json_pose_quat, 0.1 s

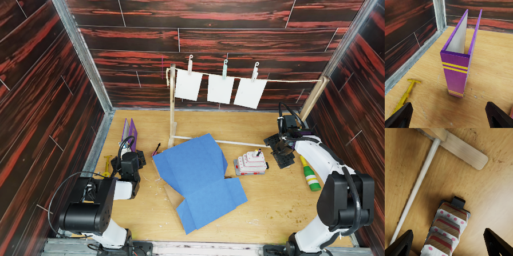R 377 -295 121, 30 -3 -95, -87 -41 -26, 91. L 376 367 87, 82 41 -41, 42 -91 -7, 91. Camera -101 53 893, 63 2 -78, 3 -100 0
{"right": {"position": [0.377, -0.295, 0.121], "rotation": [0.070, -0.828, 0.540, -0.137], "gripper": 0.091}, "left": {"position": [0.376, 0.367, 0.087], "rotation": [0.147, -0.823, -0.161, -0.524], "gripper": 0.091}}

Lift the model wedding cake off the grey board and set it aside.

{"right": {"position": [0.366, -0.282, 0.116], "rotation": [0.072, -0.790, 0.608, -0.025]}}
